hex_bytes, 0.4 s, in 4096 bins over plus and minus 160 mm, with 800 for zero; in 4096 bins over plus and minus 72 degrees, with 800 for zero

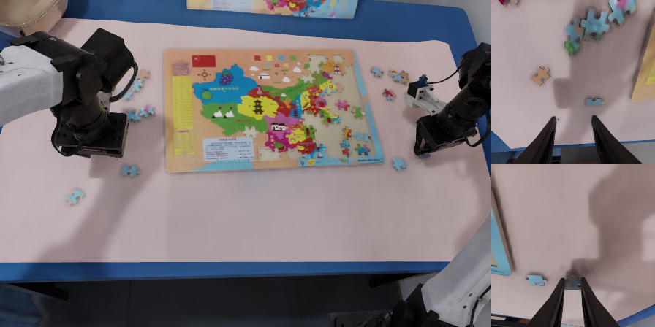R 463 679 365, -1 100 -7, 94 3 33, 25. L -175 646 301, 1 100 -1, 100 -1 -3, 51. Camera 700, 11 90 41, 99 -12 0

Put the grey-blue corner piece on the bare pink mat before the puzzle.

7F97FD80F8067F77FDCD080080080080080080078B
